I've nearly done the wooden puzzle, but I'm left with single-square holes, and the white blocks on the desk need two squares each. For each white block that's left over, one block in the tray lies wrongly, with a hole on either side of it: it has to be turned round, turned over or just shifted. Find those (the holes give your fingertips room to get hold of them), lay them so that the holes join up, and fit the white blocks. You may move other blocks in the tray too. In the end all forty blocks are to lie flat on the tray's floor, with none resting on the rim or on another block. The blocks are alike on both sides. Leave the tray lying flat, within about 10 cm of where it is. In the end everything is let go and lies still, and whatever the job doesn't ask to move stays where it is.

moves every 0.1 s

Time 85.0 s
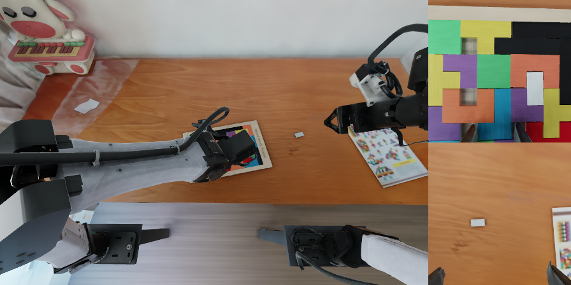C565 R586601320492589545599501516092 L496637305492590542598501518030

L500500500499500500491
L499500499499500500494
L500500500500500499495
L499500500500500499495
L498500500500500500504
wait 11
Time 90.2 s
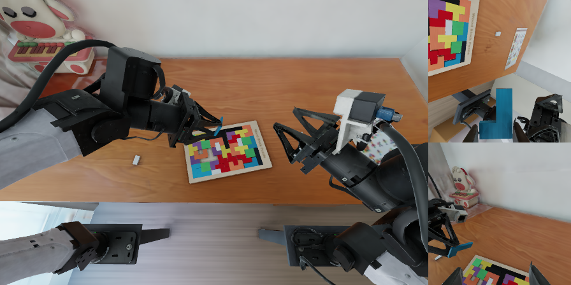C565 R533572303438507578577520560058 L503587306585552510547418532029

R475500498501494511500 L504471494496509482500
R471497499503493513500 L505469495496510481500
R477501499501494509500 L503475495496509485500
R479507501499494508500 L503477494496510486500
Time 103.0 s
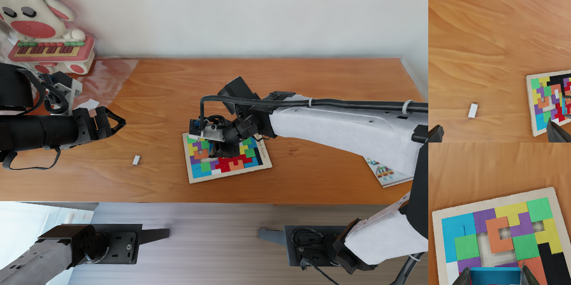C565 R495625308444583496501505600044 L435596311524582553595468506091

R491515501495484497500 L482518495496499519500
R491514502496485499500 L484517495496499517500
R493513501496487500500 L486515496496499515500
R495511501497490500500 L489512497497499513500
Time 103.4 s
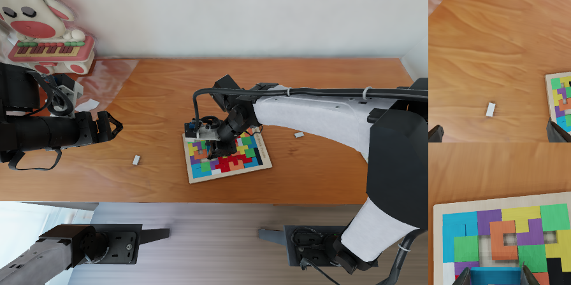C565 R493628308449585485489511599044 L431599311513585551598482506091

R496508501498493501500 L489512497495500514500
R497505501499496502500 L488512497495500516500
R498505500498497501500 L487510499495501518500
R498505500498498501500 L489504501498500515500
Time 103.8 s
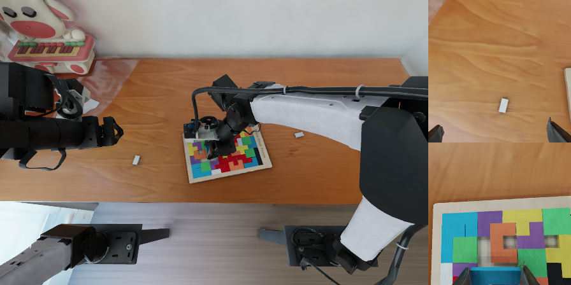C565 R493629308449585484486510598044 L429603309503589545600494505091

R498505501498498501500 L491501502500500511500
R499505501 L493499501501499507500
R500503500 L495499501501499505500
L497499501501499504500
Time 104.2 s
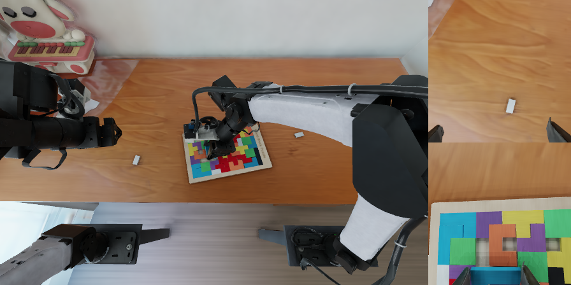C565 R492630308449584482484512598044 L427603309498589545600499505091

L498499501500499504500
L498499500500500503500
hold
hold
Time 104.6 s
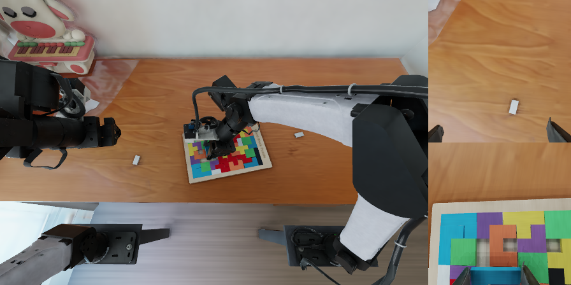C565 R492630308449584482484512598044 L427603310496589545600502506091

hold
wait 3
R500503499499500499500
R500505497498501499500
R500506496
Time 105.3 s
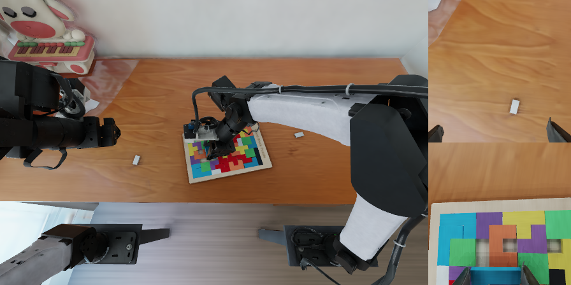C565 R492630308449584481484512598044 L427603310495589545600503506091

R501507496498501498500
R501508495497501498500
R501508495497501498500
R501505496
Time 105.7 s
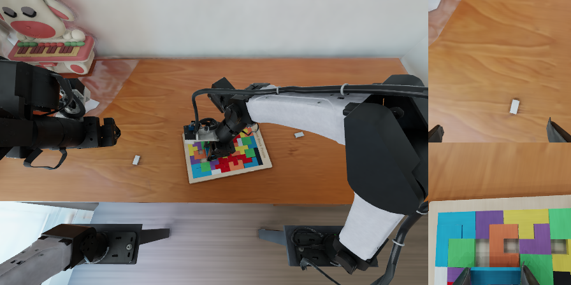C565 R492632308450584480484514598044 L427603310495589545600503506091

R500503496
R500502496
R500502496
R500502496
R501502497
R501502497
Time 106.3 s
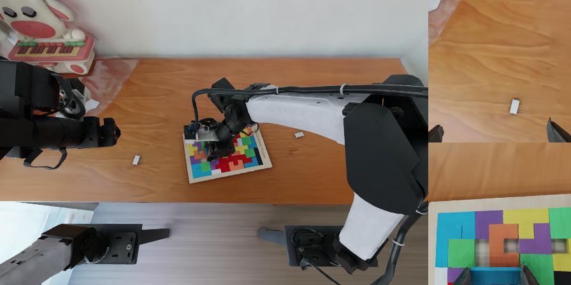C565 R493632308450584480485514598044 L427603310495589545600503506091

R501502498
R501502498
R501502498
R501502498
R501502498
R501503498
R501504498
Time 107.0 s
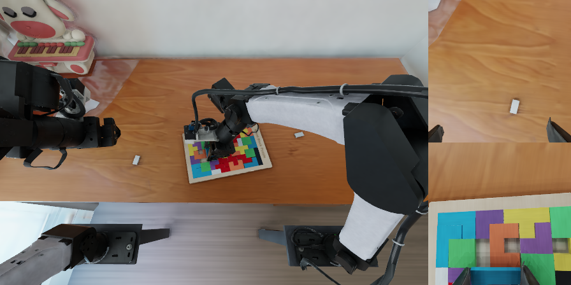C565 R493632308450584480486515598044 L427603310495589545600503506091

R501503498
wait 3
R502501502
R503500504
R505500505501501500500
R505499506
R505499506
R505499505
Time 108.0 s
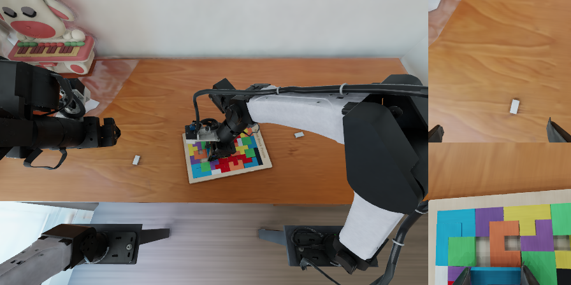C565 R493633308450584480486516598044 L427603310495589545600503506091

R504499504
R503499504
R503499504
R503499504
R502499504
R501499503
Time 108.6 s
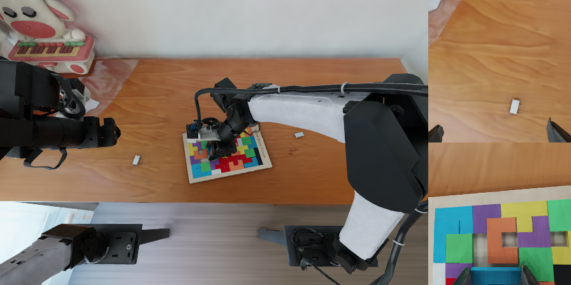C565 R494633309450584480487515598044 L427603310495589545600503506091

hold
R500499502
hold
hold
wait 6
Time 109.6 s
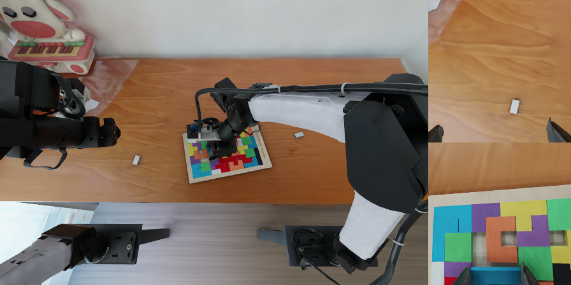C565 R494633309450584480486515598044 L427603310495589545600503506091

R499499501500500501514
R499499501500500501512
R499499500500500500506
hold
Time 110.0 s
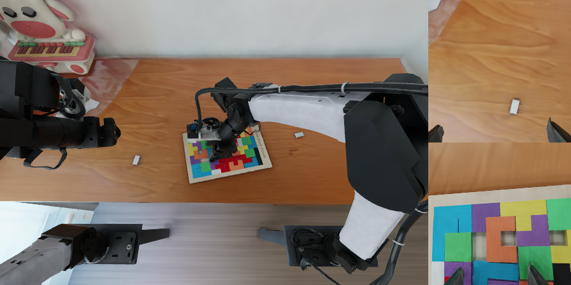C565 R494633309450584480486515598056 L427603310495589545600503506091

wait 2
R499496501501500501500
R499494501
R499491501502500502500
R498487502503500502500
R499484501503500503500
R498480502504500503500
R498480502504500503500
R498482502504500503500
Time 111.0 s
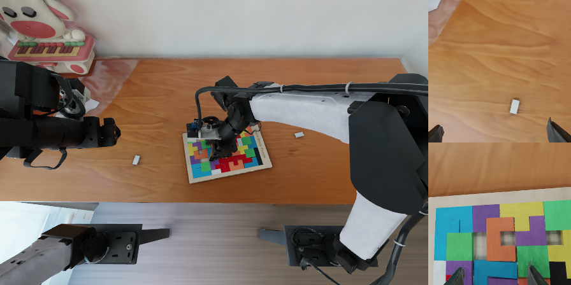C565 R494631309449584481486514598056 L427603310495589545600503506091

R498485501504500503500
R499486501503500502500
R500486500503500502500
R499487500503500502500
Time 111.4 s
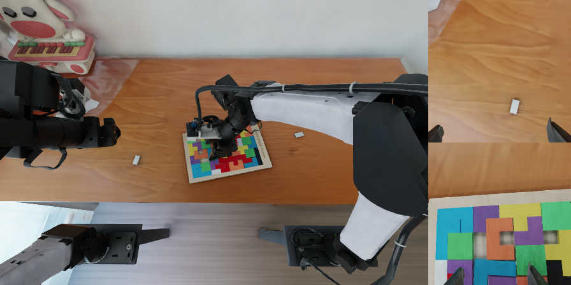C565 R494630309448584482486512598056 L427603310495589545600503506091

R499489500
R501496498
R501502497
R501503497
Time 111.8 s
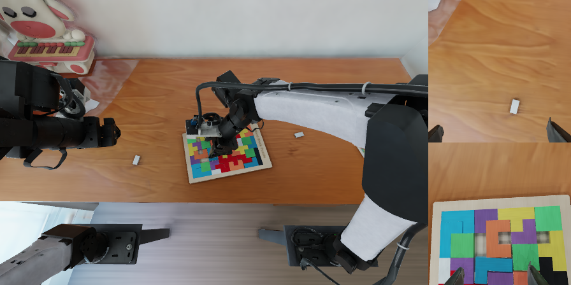C565 R494627310447583484486510599056 L427603310495589545600503506091

R501503497
R501502498
R501502499
hold
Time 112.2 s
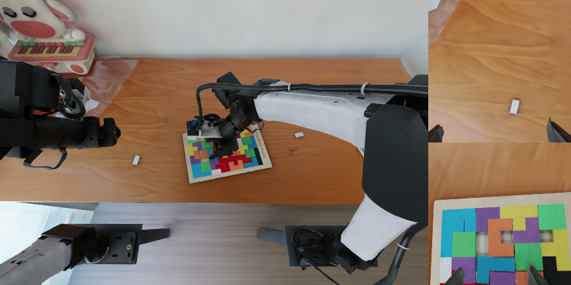C565 R494628309448584484486511598056 L427603310495589545600503506091

hold
hold
R507498502499508498486
R515496504499515496486
R525493508499522494493
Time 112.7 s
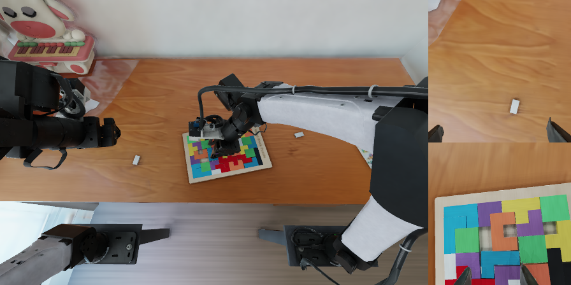C565 R497627308449585487493511599042 L427603310495589545600503506091

R532492512500525493500
R539495515499526493500
R543499515499526493500
R531501513499519495500
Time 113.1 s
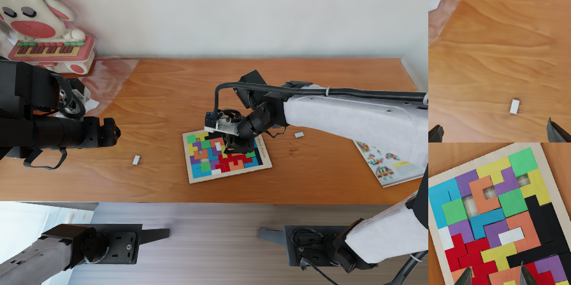C565 R509625312453588499518511598041 L427603310495589545600503506091

R531501512499518495500
R534501512499519495500
R533501511500517496500
R535500513500517496500
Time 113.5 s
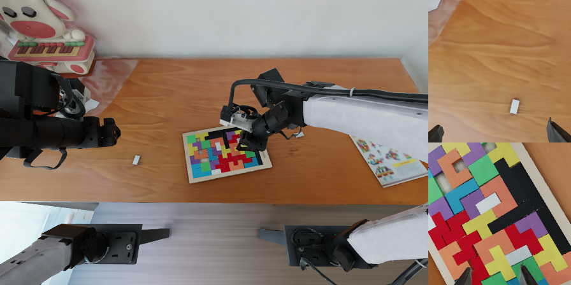C565 R519625315457590506536511593041 L427603310495589545600503506091

R538501513500518496500
R537502512500517496500
R538502512500517496500
R539503512500517496500
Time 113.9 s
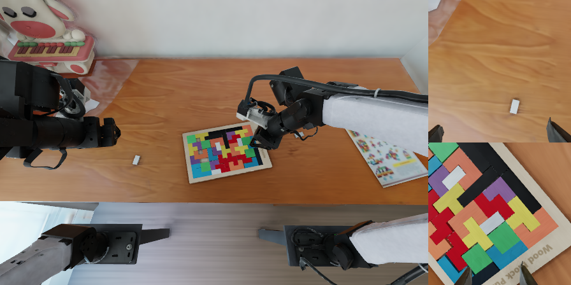C565 R532626318462592512552510585041 L427603310495589545600503506091

R537503512500516496500
R538503512500517496500
R540504512500518496500
R537504511500517496500
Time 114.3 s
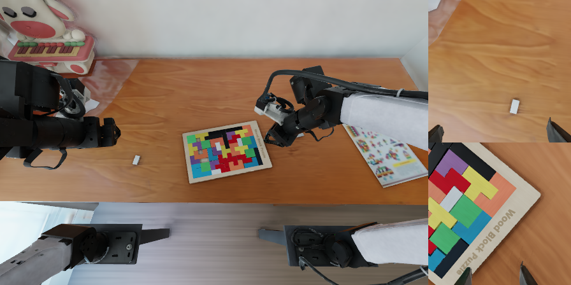C565 R544626321469593518566508574041 L427603310495589545600503506091

R538504511500518496500
R540505512500519496500
R534504510500516496500
R534505510500518496500
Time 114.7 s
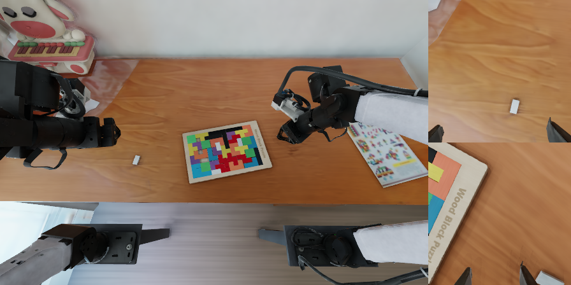C565 R556627324476594523579505561041 L427603310495589545600503506091

R533506509500518496500
R531506508500517496500
R527506507500516496500
R523506506500515497500
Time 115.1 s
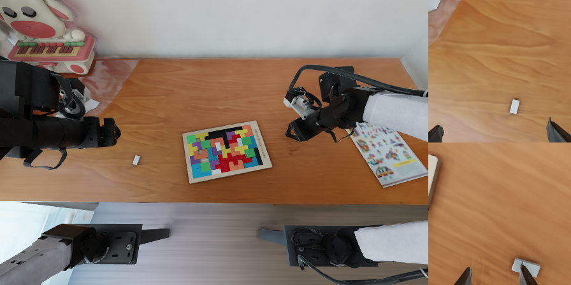C565 R564629326482595527588502548041 L427603310495589545600503506091

R522506505499515497500
R520506504499513497500
R514506504499509498500
R512507503499509498500
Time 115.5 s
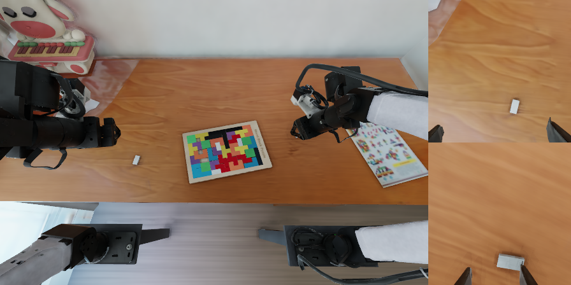C565 R569629327487595530592501538041 L427603310495589545600503506091

R511508503499510498500
R513509502499511498500
R514510502498512498500
R514510502498512497500
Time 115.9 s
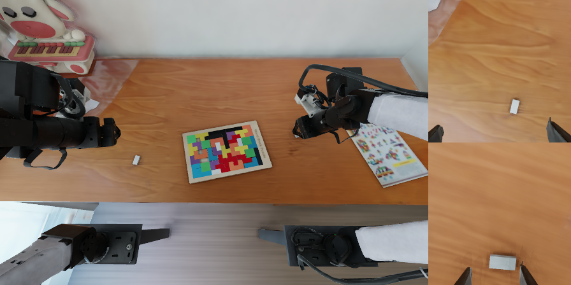C565 R571629328491594531595500530041 L427603310495589545600503506091

R511509502498510498500
R508510500498507498500
R506509499498505499500
R506509499497503499500
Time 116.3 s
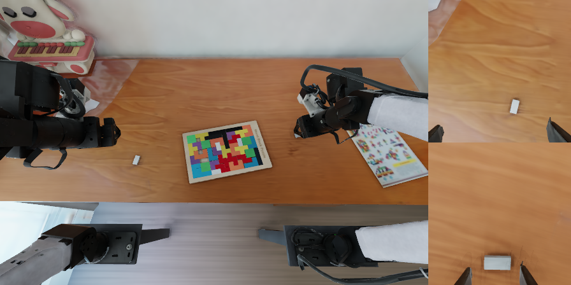C565 R572630328493594532597499525041 L427603310495589545600503506091

R505508500498502499500
R505508500498502499500
R504507500498502499500
R502505500
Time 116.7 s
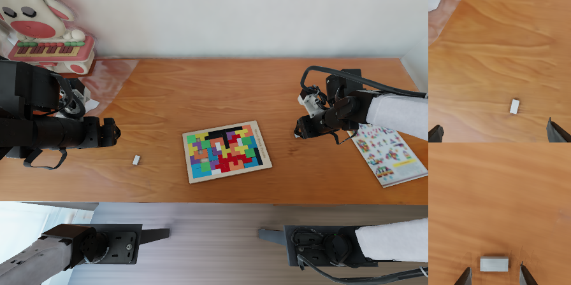C565 R573631328494595531597498523041 L427603310495589545600503506091

R501503501
R501501501
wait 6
R498502500499500500500
R496504499
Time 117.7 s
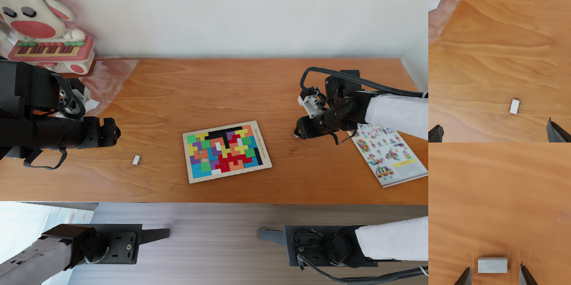C565 R574632328495595530597498522041 L427603310495589545600503506091

R496505499498500500500
R496505499
R497506498497500500500
R497506498
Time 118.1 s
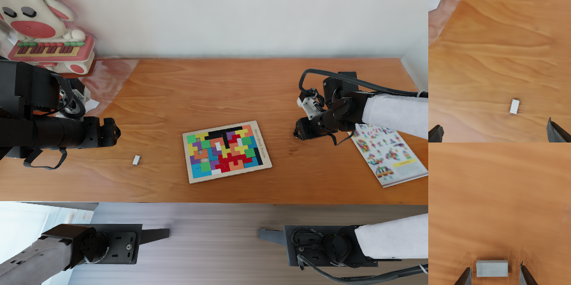C565 R574634327495596528598499522041 L427603310495589545600503506091

R497505498
R497502499
R497501499
R497502499
R497502499
R497501499
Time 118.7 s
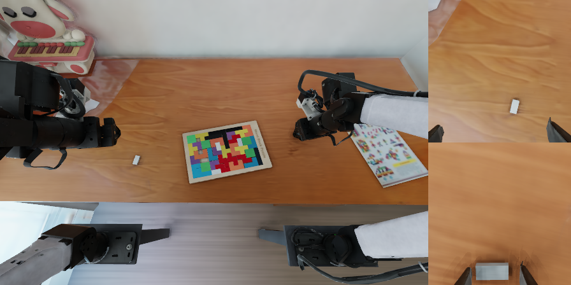C565 R574635327495596527598499521041 L427603310495589545600503506091

R497501498
R498501499
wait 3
R500501499499500500500
R500502499
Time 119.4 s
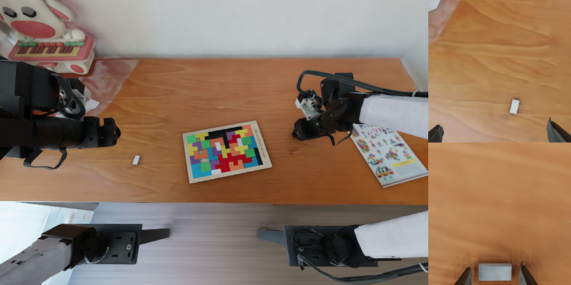C565 R573635327495596527598499522041 L427603309495589545600503506091

hold
hold
hold
hold
R500500499499500500482
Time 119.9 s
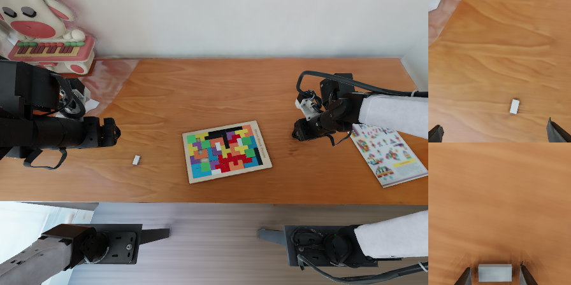C565 R573636327495596526598499522036 L427603309495589545600503506091

R500500500499500500482
R500500500499500500492
R500499500500500500495
R500499500500500500495
R500499500500500500495
R500499500500500500505
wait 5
R500496502
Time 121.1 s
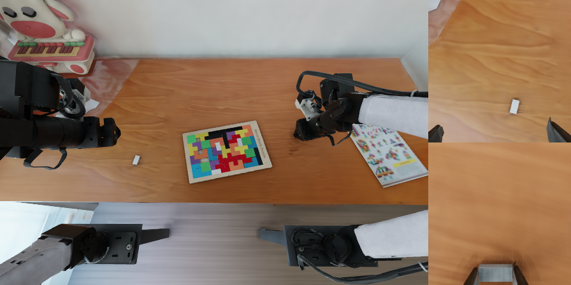C565 R573636327495596526598499522029 L427603309495589545600503506091

R500493502502500500500
R500489503504500500500
R500486505506500500500
R500482505507500500500
